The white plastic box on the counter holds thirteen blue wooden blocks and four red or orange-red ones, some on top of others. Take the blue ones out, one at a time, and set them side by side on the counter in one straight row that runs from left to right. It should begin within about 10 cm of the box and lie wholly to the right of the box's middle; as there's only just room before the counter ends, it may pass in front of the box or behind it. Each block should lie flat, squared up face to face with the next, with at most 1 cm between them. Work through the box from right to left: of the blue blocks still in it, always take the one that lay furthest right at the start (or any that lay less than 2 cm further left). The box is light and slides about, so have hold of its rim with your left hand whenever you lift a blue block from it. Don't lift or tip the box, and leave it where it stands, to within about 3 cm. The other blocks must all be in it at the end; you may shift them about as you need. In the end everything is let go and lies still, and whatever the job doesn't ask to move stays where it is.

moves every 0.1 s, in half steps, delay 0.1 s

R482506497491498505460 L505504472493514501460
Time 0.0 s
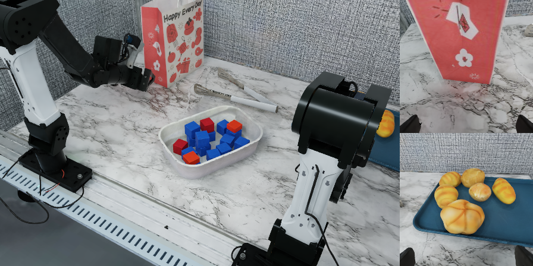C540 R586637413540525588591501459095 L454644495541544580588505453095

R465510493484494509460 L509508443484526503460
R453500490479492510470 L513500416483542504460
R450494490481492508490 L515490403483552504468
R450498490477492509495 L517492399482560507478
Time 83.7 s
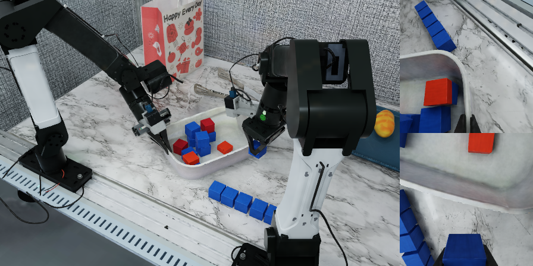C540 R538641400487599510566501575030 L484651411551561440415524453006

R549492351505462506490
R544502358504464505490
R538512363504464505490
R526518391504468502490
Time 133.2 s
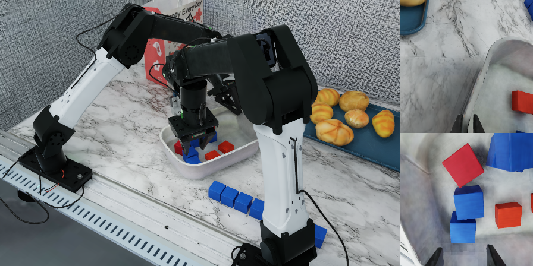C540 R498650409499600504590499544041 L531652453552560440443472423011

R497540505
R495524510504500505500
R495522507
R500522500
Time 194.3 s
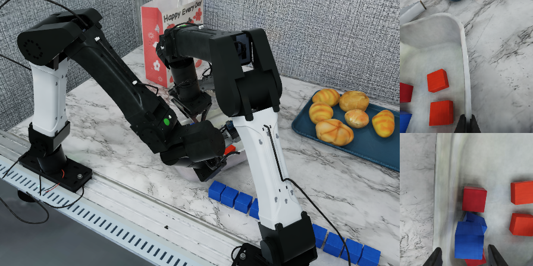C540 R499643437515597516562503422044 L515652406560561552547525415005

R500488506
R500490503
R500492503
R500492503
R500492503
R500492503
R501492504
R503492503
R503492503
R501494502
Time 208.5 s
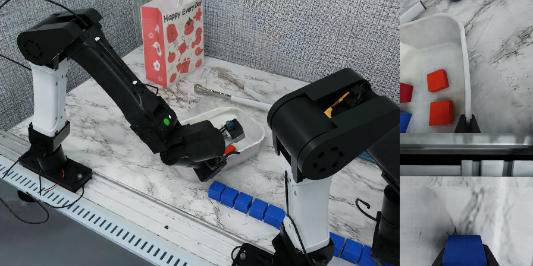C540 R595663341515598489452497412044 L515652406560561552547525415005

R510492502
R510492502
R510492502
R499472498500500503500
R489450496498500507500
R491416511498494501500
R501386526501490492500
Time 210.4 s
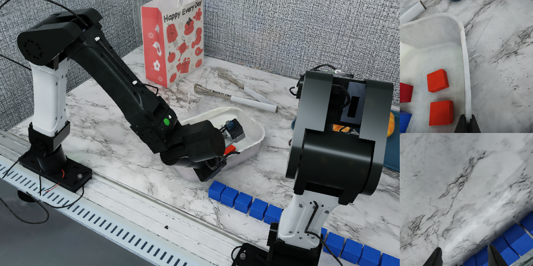C540 R563642388520598505538497407044 L515652406560561552547525415005

R437456645514416488500
R435458646514412488500
R430462649515410490500
R424464651515406493500
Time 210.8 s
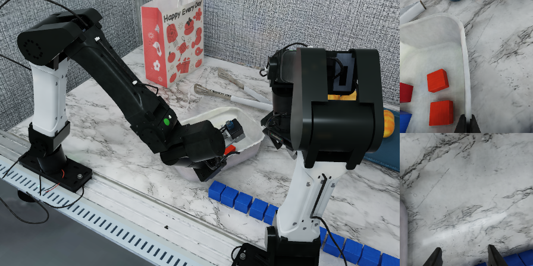C540 R551640408518597516573497432044 L515652406560561552547525415005

R416468652515404496500
R413470655516404497500
R392470639516406497500
R375470622517408499500
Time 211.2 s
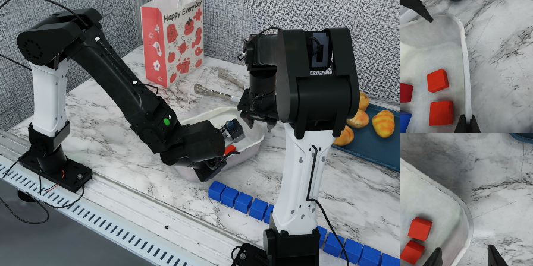C540 R537640429509597524596498471044 L515652406560561552547525415005

R357470579517414499500
R351472547516420500500
R363472514514432501500
R375472504514444501500
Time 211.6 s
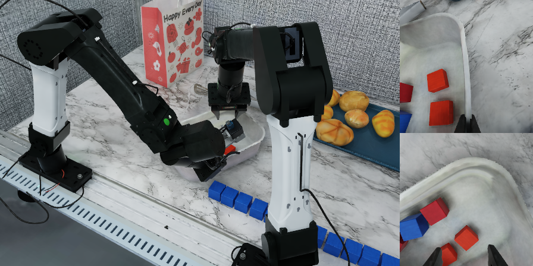C540 R513640435498596528599498512044 L515652406560561552547525415005

R402472505515462503500
R418470512515478506500
R450484519514490504500
R473500523511496504500
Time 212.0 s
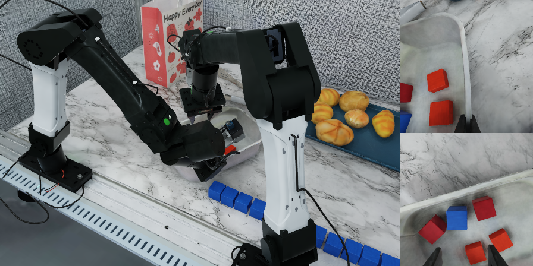C540 R499640432493596529596498529044 L515652406560561552547525415005

R492508525511500504500
R498512520508500504500
R499506517507500502500
R497494521508500504500
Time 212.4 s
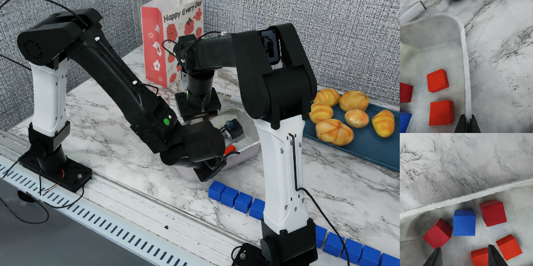C540 R499643432493595529595498530044 L515652406560561552547525415005

R498488523508500504500
R498486520508500504500
R500486518507500502500
R500486518507500502500
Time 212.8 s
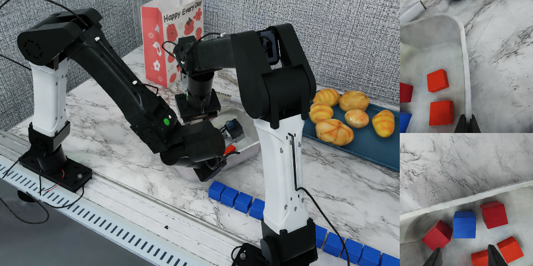C540 R498644432492595530595498530044 L515652406560561552547525415005

R499486517507500502500
R499488514507500502500
R498488513
R498490510
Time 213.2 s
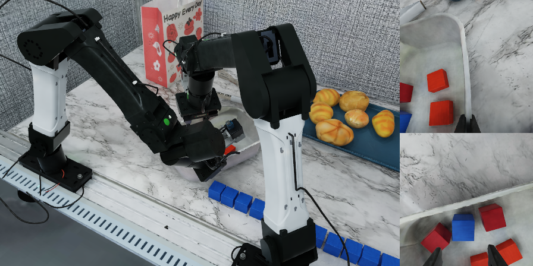C540 R498643434492595531596499529044 L515652406560561552547525415005

R498490507
R498492504
R500496500
hold
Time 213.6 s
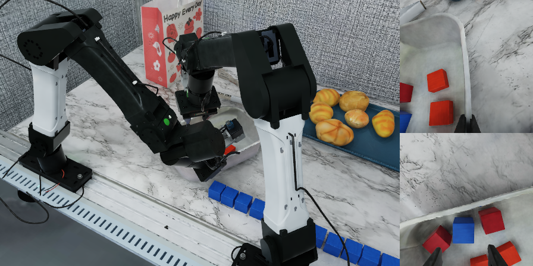C540 R498642434491594532596499530044 L515652406560561552547525415005

hold
R497524505501500502495
R491548511504500502495
R494572505
R498594494496500498500
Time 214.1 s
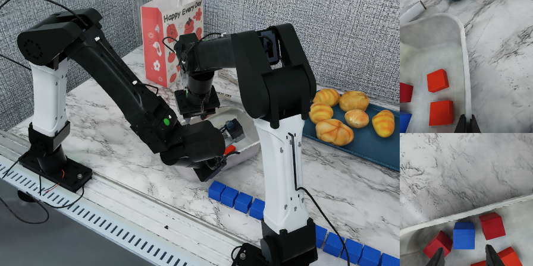C540 R497645436490593535595499530039 L515652406560561552547525415005

R501580492495500497500
R497556497
R497536497
R499530496
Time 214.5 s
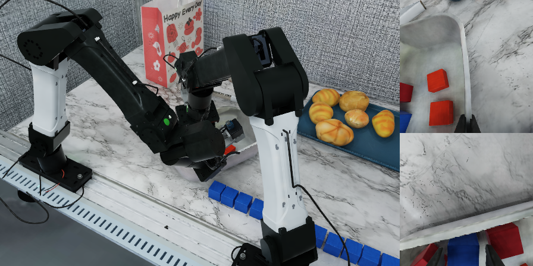C540 R497654436491594534595499530039 L515652406560561552547525415005

R502534490
R502534487
R502532487493500498500
R501526486493500498500
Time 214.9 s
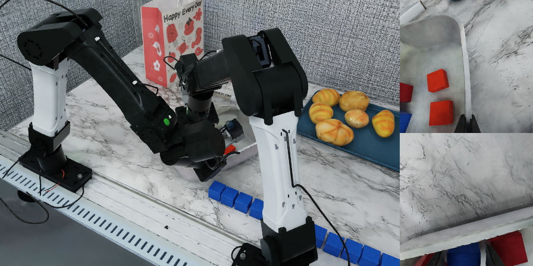C540 R497656436490593535595499530039 L515652406560561552547525415005

R501524486493500498500
R501520486
R501518486
R502518487
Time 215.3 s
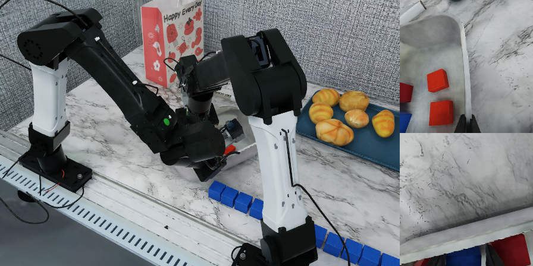C540 R497657436491594534595499530039 L515652406560561552547525415005

R502514490
R502510493
R499504496
hold
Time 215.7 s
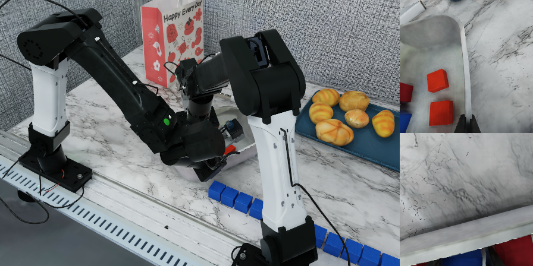C540 R498659435491594532595498530039 L515652406560561552547525415005

hold
hold
R500498500500502500476
R500498500500500500476
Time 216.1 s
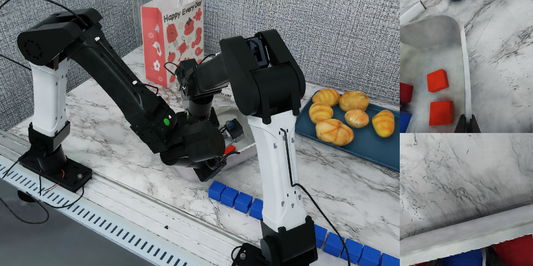C540 R498659435491594532595498530030 L515652406560561552547525415005

R500498500500502500486
R500498500500500500486
R500498500500500500486
R502490496
R504482492496500498490
R505462488
R507442486495500497490
R505412490
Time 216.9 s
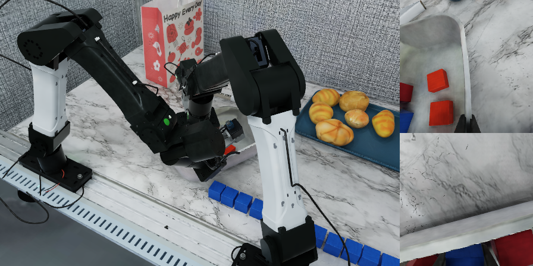C540 R499659433493596528596498530030 L515652406560561552547525415005

R503382495500500500490
R513346510510508502490
R527326519514516504490
R581364518513534502490
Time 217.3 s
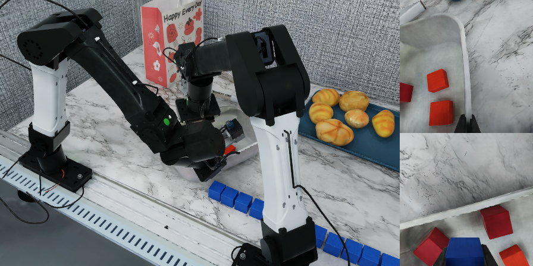C540 R498642435493595530596499528030 L515652406560561552547525415005

R636410516507552499490
R676460482500570497490
R681482457498578494490
R653486412499582496490
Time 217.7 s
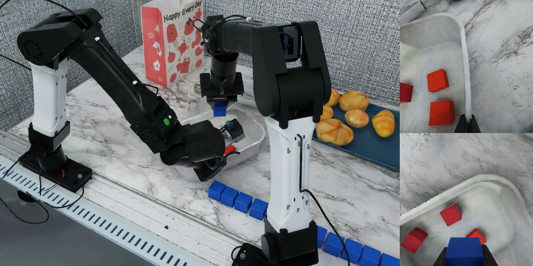C540 R522635435502595531600498497030 L515652406560561552547525415005

R631476392503586497490
R611470377506590498490
R606470374507594496490
R606476374506598495490
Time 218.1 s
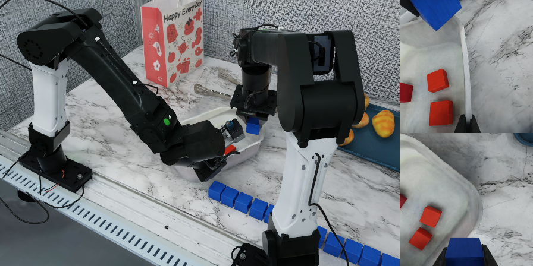C540 R539634417515595526590497456030 L515652406560561552547525415005

R604484370503600495490
R604486370503602495490
R603486365503602495490
R602486364503600495490
